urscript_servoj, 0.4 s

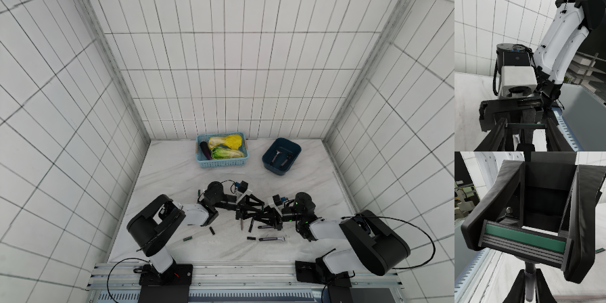R joints 31 84 13 60 -67 0, 176 -51 151, -5 100 -6, 99 4 -16, 11. L joints -43 97 36 64 60 -16, 184 -62 213, -21 -98 3, -95 21 23, 38. Camera -118 61 892, 65 0 -76, 0 -100 -1
servoj([0.5403, 1.4624, 0.2349, 1.0532, -1.1769, -0.0023]) # right
rq_move(224) # right
servoj([-0.7431, 1.6939, 0.6326, 1.1204, 1.0401, -0.2803]) # left
rq_move(151) # left

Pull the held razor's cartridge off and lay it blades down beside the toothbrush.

servoj([0.5471, 1.4607, 0.2186, 1.0387, -1.1840, -0.0153]) # right
rq_move(255) # right
servoj([-0.7188, 1.5870, 0.7499, 0.9496, 1.0589, -0.2990]) # left
rq_move(255) # left
